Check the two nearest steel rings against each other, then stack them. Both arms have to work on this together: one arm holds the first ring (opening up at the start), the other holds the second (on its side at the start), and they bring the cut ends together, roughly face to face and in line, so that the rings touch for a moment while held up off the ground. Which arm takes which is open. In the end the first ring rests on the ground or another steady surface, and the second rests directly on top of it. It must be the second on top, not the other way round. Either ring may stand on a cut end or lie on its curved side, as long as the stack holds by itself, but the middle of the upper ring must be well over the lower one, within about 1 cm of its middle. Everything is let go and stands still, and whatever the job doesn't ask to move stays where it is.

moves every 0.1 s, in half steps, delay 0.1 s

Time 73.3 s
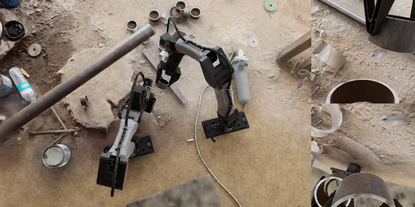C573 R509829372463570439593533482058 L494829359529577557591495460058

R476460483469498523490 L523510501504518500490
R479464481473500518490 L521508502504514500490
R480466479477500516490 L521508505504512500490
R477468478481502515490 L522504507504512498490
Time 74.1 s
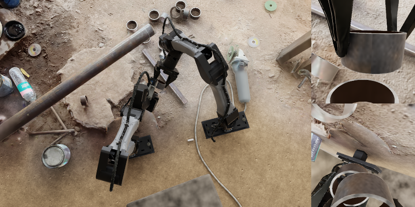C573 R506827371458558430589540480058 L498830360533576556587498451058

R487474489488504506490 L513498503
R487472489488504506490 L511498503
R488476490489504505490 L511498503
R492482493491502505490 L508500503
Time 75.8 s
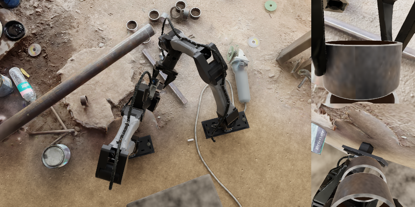C573 R504824369456551426588542476058 L499830361535575556586497449058

R495510487 L506486517
R498510488 L507482519
R498506492 L504482516
R498502496 L502486512
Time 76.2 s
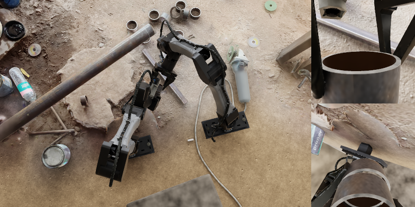C573 R503825367457551426588541477058 L500830362536576555585497448058

R500498500 L500488509
R503496501 L498490505
R503496501 L498490505
L498490505
R502496499 L498490505
R503496501 L498490505
L498492505
L498492505
L498492505
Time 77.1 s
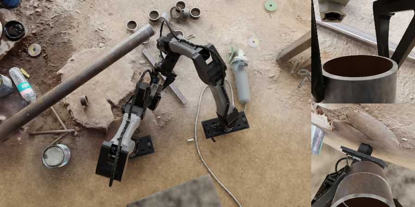C573 R503826367456551426588541477058 L501830362536575555586497448058

L498492505
L498494505
R500496500 L500496504
L500496504
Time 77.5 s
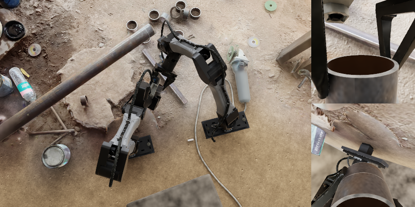C573 R503826367455551426588541475058 L500829362535575555586497449058

L501496502
hold
hold
hold
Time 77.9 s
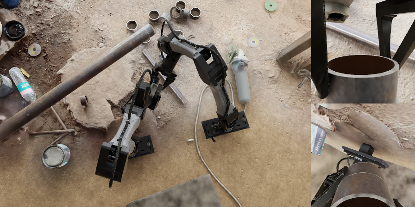C573 R503825368455551427587542476058 L500829363535575556586498449058

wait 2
R509498504504498498490 L494504492
R514496511505498497490 L486510482
R525500510520496490490 L479512473494498501490
R531506509533492485490 L470522464488498502490
R536514504543492482490 L468534456477498503490
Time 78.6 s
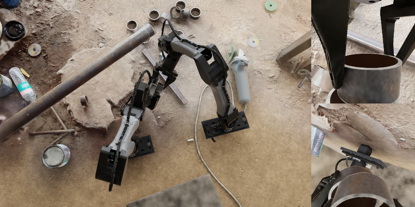C573 R505825368457555429589541478058 L499826363535572560587499450058

R531520504546492481490 L469542449470498507490
R526530502548492480490 L473544447467500506490
R523536506550492479490 L473536448467500506490
R522542507553492480490 L473528453469500505490
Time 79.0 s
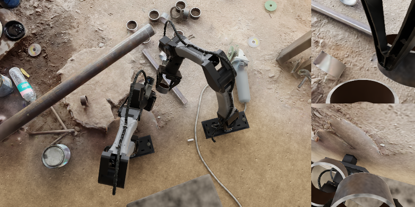C573 R510825365466572439593536491058 L494827360531576556589497455058

R521542510555492481490 L474524455469500505490
R519542510556494482490 L475526452467502506490
R516542514556494482490 L474528450466502504490
R514544515556496482490 L475532448463500503490
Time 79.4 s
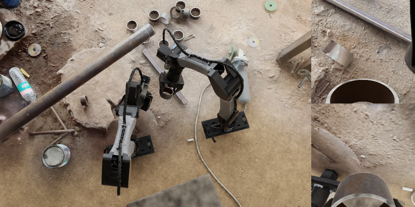C573 R515830361479587455596526505058 L489826359528581552591496458058

R513544516557496484490 L474530446463500503490
R513548516559496483490 L476528445461500502490
R511548517560498485490 L474526446461500502490
R507552519561498487490 L472526442461500502490
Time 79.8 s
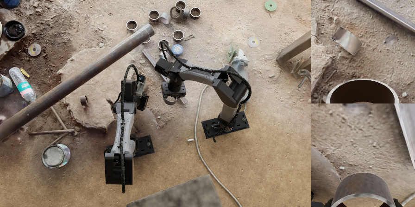C573 R520836356491596475598513516058 L484826357524586546593494463058

R506556520561498487490 L471526439458500501490
R499556525552502491490 L472526438460500501490
R493550530542504499490 L478524439462502500490
R489542535533506503490 L484524438465504498490
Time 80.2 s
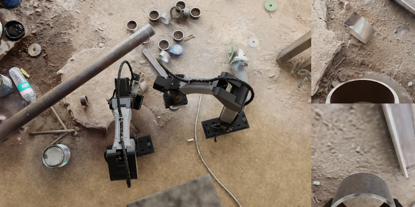C573 R525845352501600495597500523058 L478826356520590538594493468058

R485538532527506504490 L489524440467504497490
R485534528521504502490 L496524444471504497490
R484526526517502502490 L503524449473506496490
R488526524514502502490 L504522451475506495490
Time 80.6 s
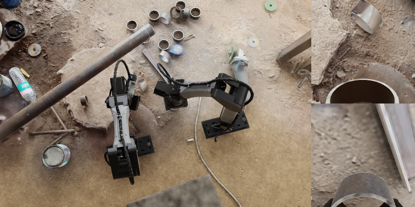C573 R525849353500600503598499522058 L475826353518593533595492469058

R490526523513502500490 L500522453475504495490
R490530521513502500490 L500520453477502494490
R492532520511502499490 L500522453477502494490
R492532520511502499490 L502520452477504494490
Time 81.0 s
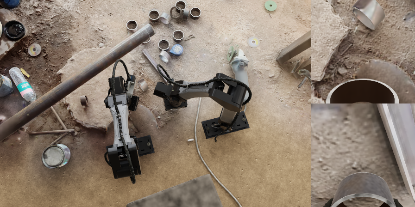C573 R525851353500600504598499522058 L473826353518593532595492470058

R490524521511502499490 L506520454477504494490
R490518521512502501490 L509520457477506494490
R490514521512502501490 L511522456478504493490
R492514520511502499490 L511520456478504493490
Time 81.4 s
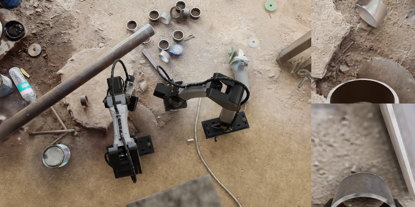C573 R525853353500600504598499522058 L473826352517594530595492470058

R492512520511502499490 L511520456478504493490
R493512522511502499490 L511518461481504494490
R493510517509502500490 L510516468486502494490
R493504513505502502490 L509512478489502497490
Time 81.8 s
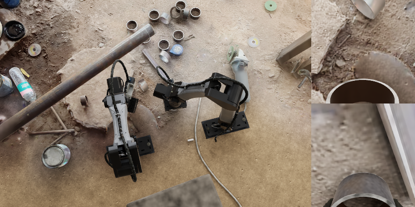C573 R524854354501600506598498521058 L473827349518595525595490469058

R495504512 L505510484494500497490
R496504509 L505508488
R495504507 L503506494
R495504507
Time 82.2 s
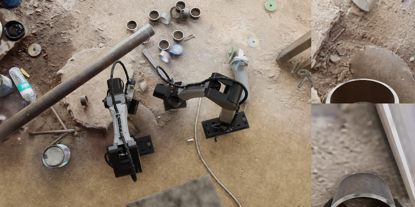C573 R524854354501600507598498521058 L474828347520596522594487469058

R495504507
R495502507
R495502507
R495504507
R495502507
R494502505
R494502505
R494502505503500501531
R495504507503500501531
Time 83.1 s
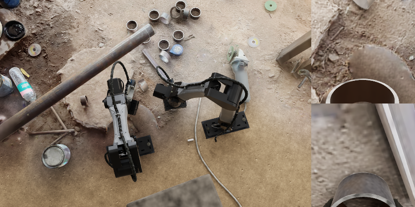C573 R524855355501600507598498521059 L474828346520596521594487469058

R496502505503500501527
R502496499
R504494495
R504494495
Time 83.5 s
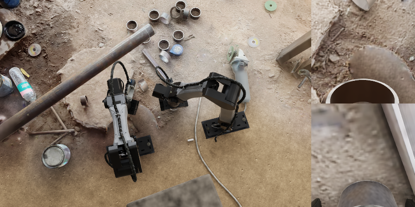C573 R523856356500600510598498521087 L474828347520595522594487469058

R504494495
R507478496 L504502500
R508462498 L507502501
R520442508 L536508504
R531432516 L561510509
R530448514 L554510508
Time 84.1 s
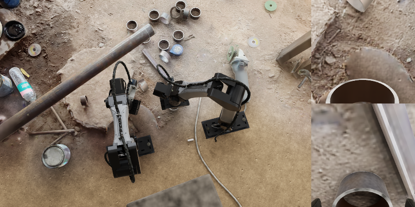C573 R525850357500600510598498520087 L478829347522595521593486467058

R538460512 L550508515499490503490
R543470514496494497500 L552508518500486504490
R539476511496494497500 L548508518501490506490
R543478514497494499500 L551510521501488506490
